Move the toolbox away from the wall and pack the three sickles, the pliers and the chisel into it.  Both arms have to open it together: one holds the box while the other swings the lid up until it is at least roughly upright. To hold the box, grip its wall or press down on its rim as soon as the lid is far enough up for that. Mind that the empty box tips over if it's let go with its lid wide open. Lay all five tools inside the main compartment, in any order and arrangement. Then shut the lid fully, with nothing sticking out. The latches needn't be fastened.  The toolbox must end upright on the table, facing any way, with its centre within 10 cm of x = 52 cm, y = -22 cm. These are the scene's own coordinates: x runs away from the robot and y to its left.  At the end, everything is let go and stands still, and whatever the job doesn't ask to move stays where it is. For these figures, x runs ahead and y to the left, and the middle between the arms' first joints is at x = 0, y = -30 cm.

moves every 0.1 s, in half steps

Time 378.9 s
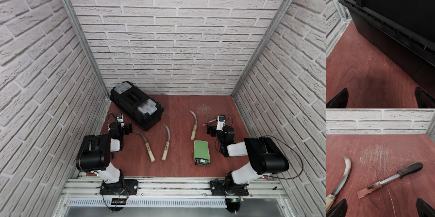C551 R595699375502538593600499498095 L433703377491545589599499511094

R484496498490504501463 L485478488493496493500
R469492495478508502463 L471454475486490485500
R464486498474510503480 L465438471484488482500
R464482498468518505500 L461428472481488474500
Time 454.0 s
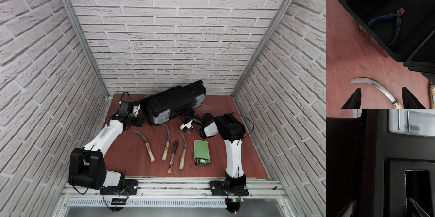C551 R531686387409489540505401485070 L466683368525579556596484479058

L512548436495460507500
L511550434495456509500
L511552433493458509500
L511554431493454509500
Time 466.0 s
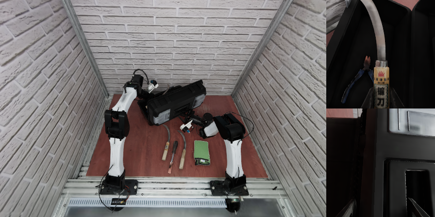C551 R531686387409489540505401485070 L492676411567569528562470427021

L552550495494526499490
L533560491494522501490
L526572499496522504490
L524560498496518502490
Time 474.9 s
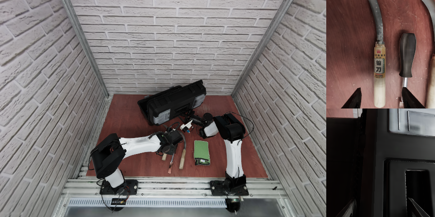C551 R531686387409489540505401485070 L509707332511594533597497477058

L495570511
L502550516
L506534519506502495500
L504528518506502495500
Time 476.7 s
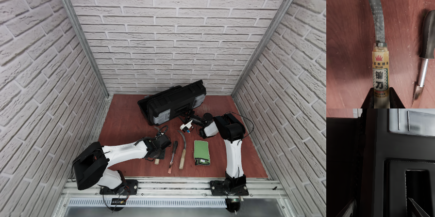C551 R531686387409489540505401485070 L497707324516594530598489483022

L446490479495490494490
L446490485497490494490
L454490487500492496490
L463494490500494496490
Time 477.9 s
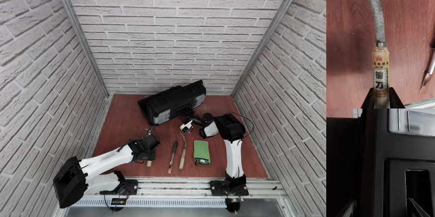C551 R531686387409489540505401485070 L485703321518594529598483492022

L490504499
L492504499
L492504499
L492504499
L492504501
L492504499
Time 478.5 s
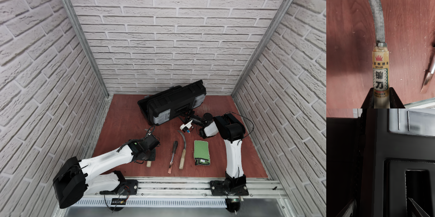C551 R531686387409489540505401485070 L485703320518594528598484492022

L494502501
L494500503
L494500503
L494500503
L496500502
L496500502
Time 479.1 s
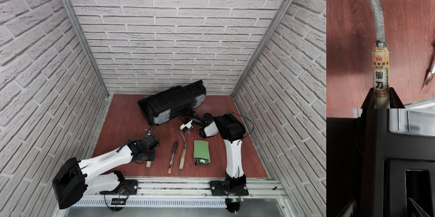C551 R531686387409489540505401485070 L484703320518594529598483492022

L496500502
hold
hold
hold
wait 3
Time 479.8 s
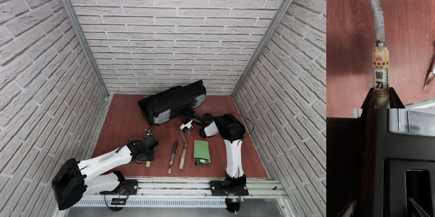C551 R531686387409489540505401485070 L484703320518594529598484492022

hold
hold
L479486514504500496490
L457470527507498493490
L437458535509498491490
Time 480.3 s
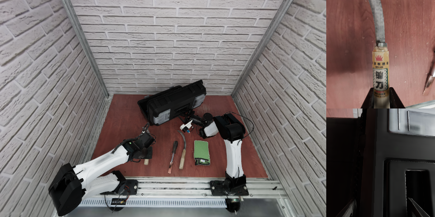C551 R531686387409489540505401485070 L479700324520592533598480495022

L454468521506504495490
L462474524502510500490
L467470534504514500490
L463458554508512497490
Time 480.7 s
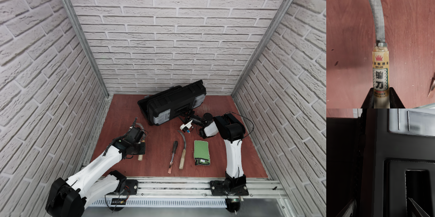C551 R531686387409489540505401485070 L470697329521591536598479496022

L479456548510514495490
L489454553512518495490
L492456559510520495490
L487450574512520495490
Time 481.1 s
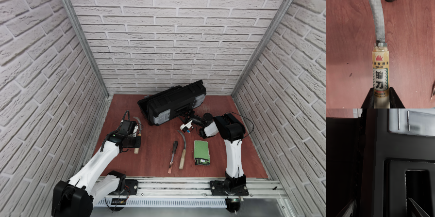C551 R531686387409489540505401485070 L465692336522589539597479493022

L493456565512518495490
L501456568514520495490
L504454576515522492490
L501448592515522492490
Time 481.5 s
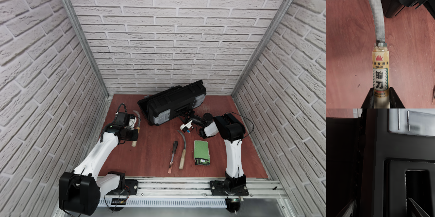C551 R531686387409489540505401485070 L461687347525588540597478487022

L504452578515520492490
L512454581517522492490
L517454583515524492490
L516452597515526492490
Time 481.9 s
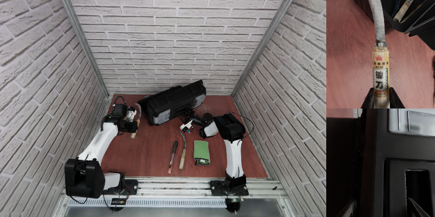C551 R531686387409489540505401485070 L460682358530586542595477478022

L514458581513522493490
L518462579514524495490
L522462580514526495490
L526460594514528495490
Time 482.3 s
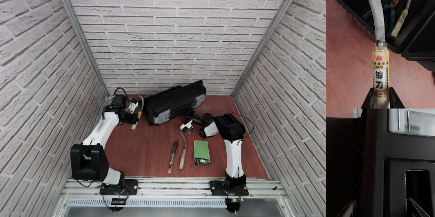C551 R531686387409489540505401485070 L461677370535583543592478467022

L522468572509524493490
L527474568508524495490
L533476567508526495490
L539474582508528497490
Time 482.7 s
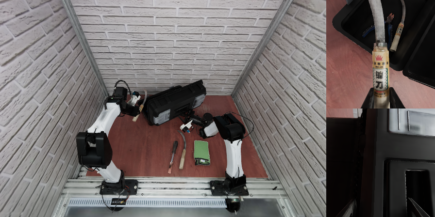C551 R531686387409489540505401485070 L463673382539581543588480458022

L535480565508524497490
L543486562508526499490
L554488559508528499490
L566486576510532501490
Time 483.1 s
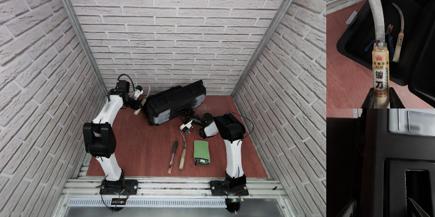C551 R531686387409489540505401485070 L466671393541580543584485448022

L558492558508528499490
L562500552508526501490
L569504549510528503490
L581504562513530505490
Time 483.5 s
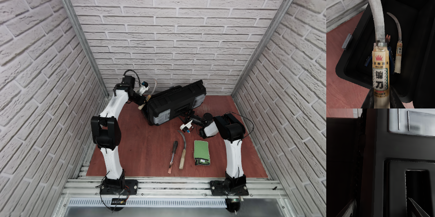C551 R531686387409489540505401485070 L474670403544579543578490438022

L569506549510526503490
L563518548511526507490
L561526548511528511490
L564526554513530513490
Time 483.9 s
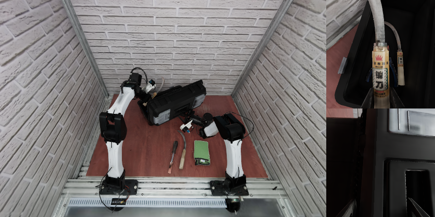C551 R531686387409489540505401485070 L482672411546578542570498428022

L563550550514536517490
L554568541510540521490
L537560526508532517490
L522570518506532519490
